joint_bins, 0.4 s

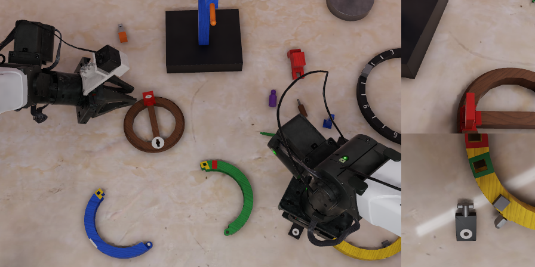R joints 39 80 50 -60 0 67, 167 -173 84, 0 0 -100, -48 -88 0, 34. L joints -5 118 66 -14 56 59, 400 134 54, 17 -84 -52, -98 -22 4, 20. Camera -6 -1 845, 39 0 -92, 0 -100 0

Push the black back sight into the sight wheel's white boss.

129 139 108 159 128 130 92 128 128 128 128 128 128 55
